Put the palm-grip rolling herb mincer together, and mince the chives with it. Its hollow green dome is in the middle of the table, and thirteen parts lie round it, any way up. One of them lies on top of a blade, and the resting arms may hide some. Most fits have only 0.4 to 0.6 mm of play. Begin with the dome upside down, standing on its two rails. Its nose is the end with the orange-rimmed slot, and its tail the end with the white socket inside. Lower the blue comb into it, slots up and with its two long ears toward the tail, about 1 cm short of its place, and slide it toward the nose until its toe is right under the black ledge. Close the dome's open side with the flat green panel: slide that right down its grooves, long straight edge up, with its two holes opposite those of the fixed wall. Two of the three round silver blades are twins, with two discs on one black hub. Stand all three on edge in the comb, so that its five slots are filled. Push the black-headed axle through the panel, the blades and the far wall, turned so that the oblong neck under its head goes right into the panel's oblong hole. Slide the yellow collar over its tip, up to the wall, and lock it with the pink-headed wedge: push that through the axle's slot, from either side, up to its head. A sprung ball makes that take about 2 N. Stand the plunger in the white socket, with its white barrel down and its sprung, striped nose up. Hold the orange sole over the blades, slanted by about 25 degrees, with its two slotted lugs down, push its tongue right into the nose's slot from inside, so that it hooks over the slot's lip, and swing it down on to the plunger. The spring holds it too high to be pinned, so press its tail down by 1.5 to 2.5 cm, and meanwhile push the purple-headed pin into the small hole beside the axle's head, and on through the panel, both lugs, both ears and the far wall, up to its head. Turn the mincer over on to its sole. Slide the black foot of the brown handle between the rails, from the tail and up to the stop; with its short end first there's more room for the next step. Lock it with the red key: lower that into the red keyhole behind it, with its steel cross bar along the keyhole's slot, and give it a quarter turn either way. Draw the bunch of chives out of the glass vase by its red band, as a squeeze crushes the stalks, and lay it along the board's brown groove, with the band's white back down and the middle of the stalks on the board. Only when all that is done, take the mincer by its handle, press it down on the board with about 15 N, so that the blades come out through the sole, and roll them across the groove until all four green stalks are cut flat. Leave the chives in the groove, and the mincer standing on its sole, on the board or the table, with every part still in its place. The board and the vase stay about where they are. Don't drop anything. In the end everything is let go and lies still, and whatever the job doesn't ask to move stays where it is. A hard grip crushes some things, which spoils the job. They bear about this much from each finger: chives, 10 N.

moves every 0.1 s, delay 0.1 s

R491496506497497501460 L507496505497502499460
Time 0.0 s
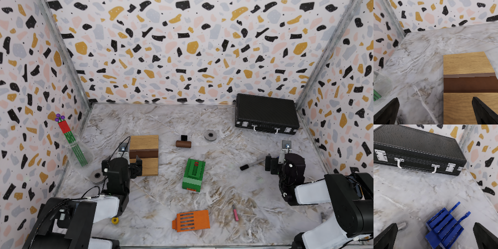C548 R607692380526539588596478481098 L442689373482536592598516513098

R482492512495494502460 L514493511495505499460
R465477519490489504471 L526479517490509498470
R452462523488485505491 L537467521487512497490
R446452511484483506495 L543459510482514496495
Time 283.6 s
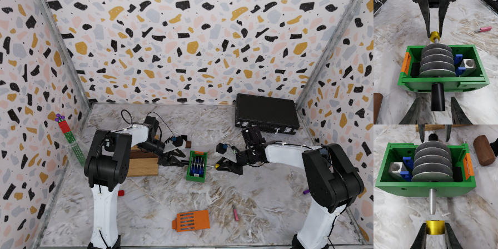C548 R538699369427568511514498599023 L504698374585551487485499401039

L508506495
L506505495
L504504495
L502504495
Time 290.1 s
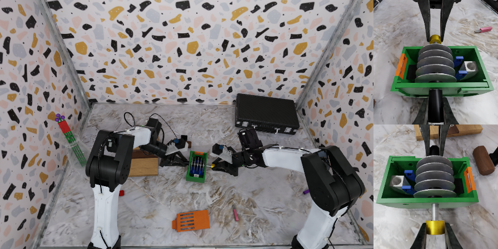C548 R533698368426565515516496599023 L506700373585551486485498401018

hold
hold
hold
hold
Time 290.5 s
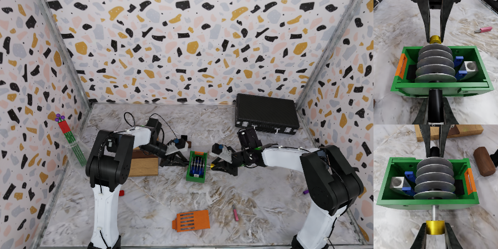C548 R532698369425565514515497599023 L506700373585551486485498401018

hold
hold
R496500500
R493500501
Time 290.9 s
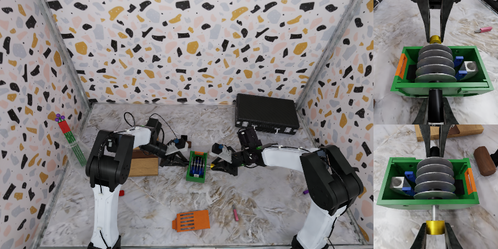C548 R532698369425565513515497599023 L506700373585551486485498401018

R491500501
R490500501
R490500501500500499490
R490500502
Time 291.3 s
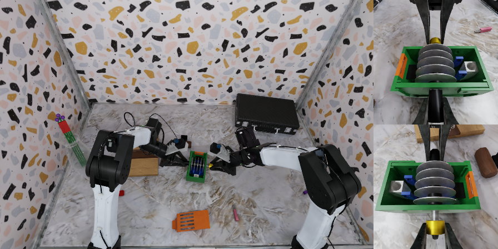C548 R530698369426566513515498599023 L506700373585551486485498401018

R490500502
R491500501
R494500501
R496500501
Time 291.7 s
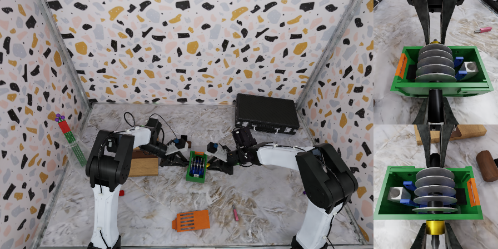C548 R528698369426566512515499599023 L506700373585551486485498401018

R497500501
R497500501
R497500501
R497500501
R497500501
R498500501
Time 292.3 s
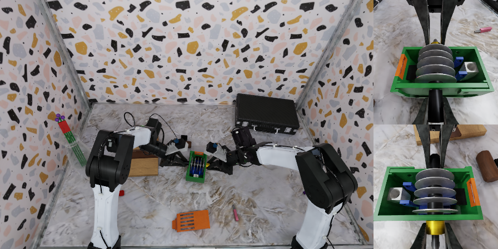C548 R528698369426566512515499599023 L506700373585551486485498401018

hold
hold
hold
hold
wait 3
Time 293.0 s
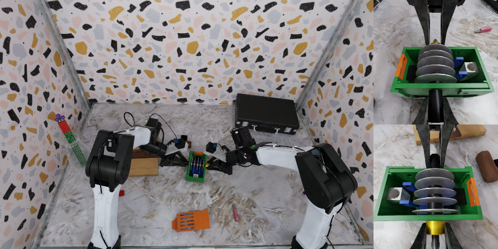C548 R527698369426566513515498599023 L505700373585551486485498401018

R499500500501500500514
R499500500501500500512
R499500500501500500511
R502500501 L501500498
R503500501 L501500498
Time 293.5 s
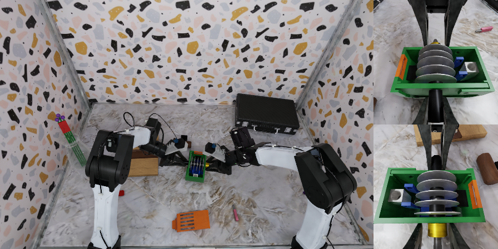C548 R526698369426566513515497599034 L505700373585551487485499401018

R502500501 L501500498
R502500500 L501500498
R502500500 L501500498
R502500501 L501500498
R502500500 L501500498
R502500500 L501500498
R502500500 L501500498
R502500500 L501500498
R502500500
L501500498
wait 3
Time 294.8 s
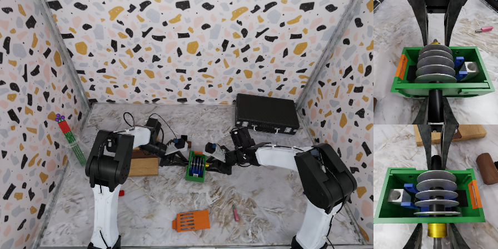C548 R527698369426566513515497599034 L505700373585551487485499401018

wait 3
R509493498
R517485497
R526476494
R533469492 L498500501
R525477478489504496500 L496500503
R513486465478509492500 L496500503
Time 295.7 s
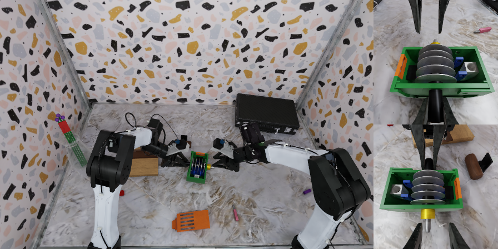C548 R536689370427566517519495598034 L507700372585551485484499401018

R502496456469515488500 L496500503
R497503454465521484500 L497500502
R501504456466527481500 L498500502
R506504457468531478500 L498500502
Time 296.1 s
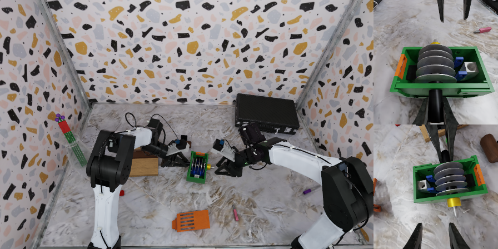C548 R534688358434575507530517594034 L507700372585551485484499401018

R512505458471534476500 L498500502
R516506460474536475500 L498500502
R522509461477537474500 L498500502
R527512462480538473500
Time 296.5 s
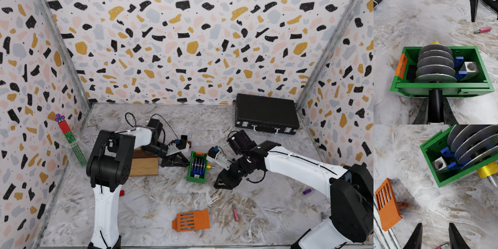C548 R534690344452588500559532574034 L507700372585551485484499401018

R533515462484539471500
R538518461487539470500
R543519463491539470500
R546518466494539470500
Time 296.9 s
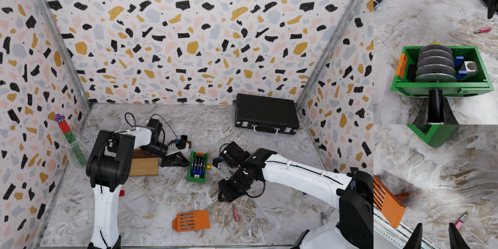C548 R539693332473596499585525546034 L506700372585551486484499401018

R542513475498533474500
R537508482501527478500
R528504491502518484500
R521501496502511488500
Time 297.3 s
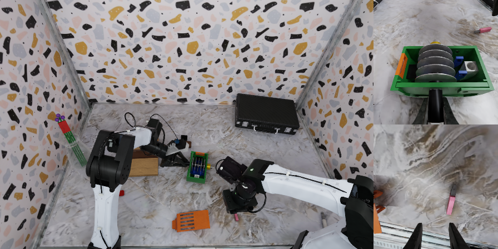C548 R547697323492600500598508518034 L506700372585551486484499401018

R516500498501506491500
R514500498501503492500
R513500498500502493500
R513500498500501493500
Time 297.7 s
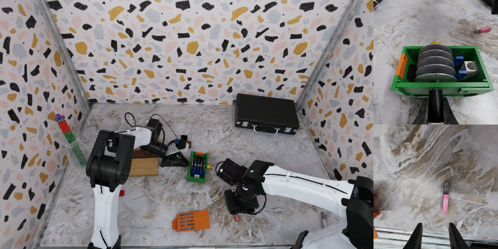C548 R549697323495600501599504511034 L506700372585551486484499401018

R511500498500500494500
R507500499500500496500
R504500499
hold
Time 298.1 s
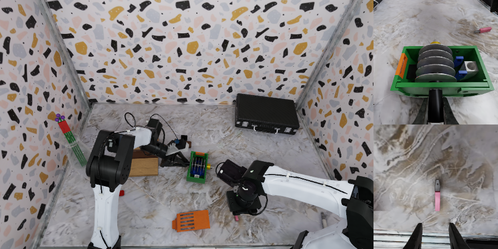C548 R552697323501600501599499510034 L506700372585551486484499401018

hold
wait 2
R499506501
R499512501500499501500
R500520502
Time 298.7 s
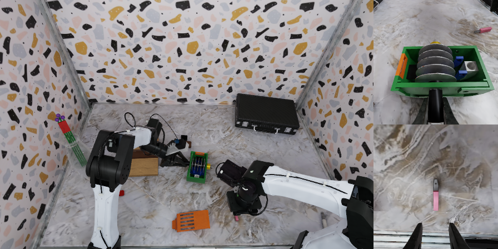C548 R553698322501600501599499510034 L506700372585551486484499401018

R499524503500500502500
R498524504
R496521504
R495517505
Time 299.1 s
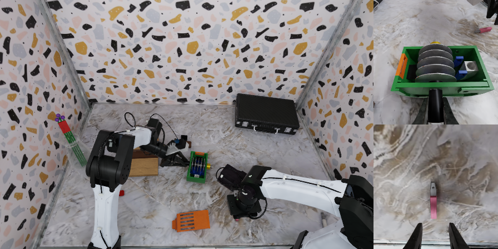C548 R553703322502600501599498510034 L506700372585551486484499401018

R495515504
R496514503
R498514502
R498514502
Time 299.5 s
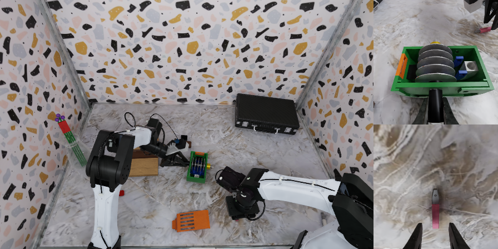C548 R553707322500600502599499510034 L506700372585551486484499401018

R498513502
R498511502
R498508501
R499506501
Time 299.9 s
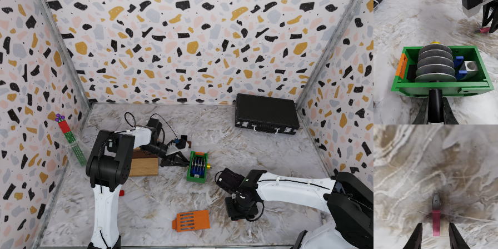C548 R552709323500600502599500510034 L506700372585551486484499401018

R499506500
R500506500
R500506500
R500505500
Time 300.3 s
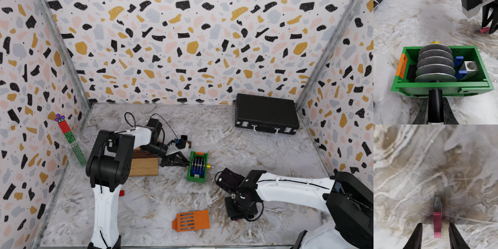C548 R552710323500600503599500511034 L506700372585551486484499401018

R499502500
hold
hold
hold
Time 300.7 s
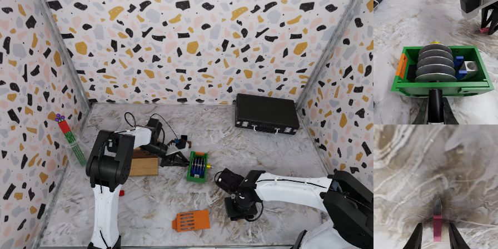C548 R552710323500600502599500511034 L506700372585551486484499401018

hold
R500500500500500500466
R501500500500500500466
R501500500500500500487
